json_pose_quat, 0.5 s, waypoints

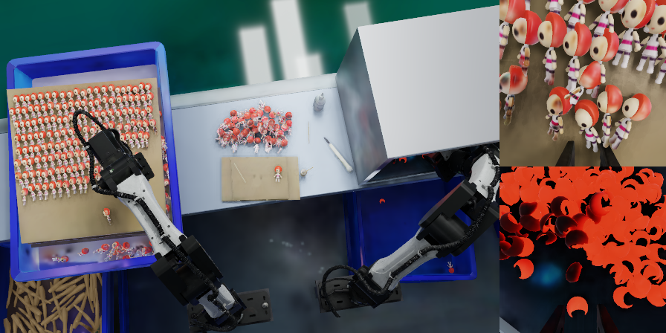R 317 -417 28, 48 33 -81, 56 -83 -1, 26. L 351 351 129, 22 11 -97, 38 -92 -1, 21. Camera 29 110 1413, 23 -3 -97, -15 -99 0
{"right": {"position": [0.317, -0.417, 0.028], "rotation": [0.093, -0.912, -0.276, -0.290], "gripper": 0.026}, "left": {"position": [0.351, 0.351, 0.129], "rotation": [0.030, -0.973, -0.193, -0.120], "gripper": 0.021}}

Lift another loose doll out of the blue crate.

{"right": {"position": [0.317, -0.417, 0.029], "rotation": [0.093, -0.912, -0.277, -0.289]}, "left": {"rotation": [0.034, -0.977, -0.177, -0.117], "gripper": 0.008}}
